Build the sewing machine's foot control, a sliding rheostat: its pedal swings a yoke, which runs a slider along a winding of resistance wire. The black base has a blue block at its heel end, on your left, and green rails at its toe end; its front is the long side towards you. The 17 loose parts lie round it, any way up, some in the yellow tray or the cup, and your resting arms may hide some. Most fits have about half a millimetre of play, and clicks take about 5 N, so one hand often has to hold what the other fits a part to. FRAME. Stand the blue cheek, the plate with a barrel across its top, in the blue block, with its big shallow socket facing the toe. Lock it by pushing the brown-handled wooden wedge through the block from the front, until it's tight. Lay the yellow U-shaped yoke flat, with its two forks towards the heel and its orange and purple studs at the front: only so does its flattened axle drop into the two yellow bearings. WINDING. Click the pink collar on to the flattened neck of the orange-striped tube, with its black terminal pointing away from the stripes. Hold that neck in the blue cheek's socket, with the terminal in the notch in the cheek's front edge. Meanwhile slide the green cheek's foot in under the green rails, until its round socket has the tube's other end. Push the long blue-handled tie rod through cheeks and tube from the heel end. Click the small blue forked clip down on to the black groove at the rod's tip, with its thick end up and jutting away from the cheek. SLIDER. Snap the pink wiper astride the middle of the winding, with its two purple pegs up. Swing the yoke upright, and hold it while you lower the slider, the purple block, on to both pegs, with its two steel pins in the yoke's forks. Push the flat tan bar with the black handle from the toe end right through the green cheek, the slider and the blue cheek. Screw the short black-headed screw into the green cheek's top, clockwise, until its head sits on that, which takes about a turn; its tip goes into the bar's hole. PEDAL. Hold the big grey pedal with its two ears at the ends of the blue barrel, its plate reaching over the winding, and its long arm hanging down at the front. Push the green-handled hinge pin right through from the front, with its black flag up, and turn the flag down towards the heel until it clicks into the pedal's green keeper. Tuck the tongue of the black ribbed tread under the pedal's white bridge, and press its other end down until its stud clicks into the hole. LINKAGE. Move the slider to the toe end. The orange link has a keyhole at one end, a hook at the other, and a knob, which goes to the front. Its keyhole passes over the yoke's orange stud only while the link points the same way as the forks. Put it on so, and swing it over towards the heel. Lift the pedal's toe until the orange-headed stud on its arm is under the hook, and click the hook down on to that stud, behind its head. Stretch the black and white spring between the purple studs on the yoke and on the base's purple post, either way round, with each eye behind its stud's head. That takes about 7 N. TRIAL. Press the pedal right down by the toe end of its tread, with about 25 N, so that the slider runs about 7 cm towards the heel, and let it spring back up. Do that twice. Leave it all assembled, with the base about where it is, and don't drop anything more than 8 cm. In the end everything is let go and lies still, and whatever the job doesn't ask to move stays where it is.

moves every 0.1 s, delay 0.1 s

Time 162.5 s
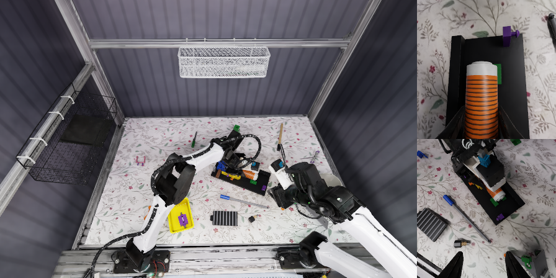C551 R562673326469580552586501550052 L545707362560580494461523411037

hold
L497500502
L493500503
L490501504500499501490
L489501504
L489501503
L487502504500499502490
L485502506500499503490
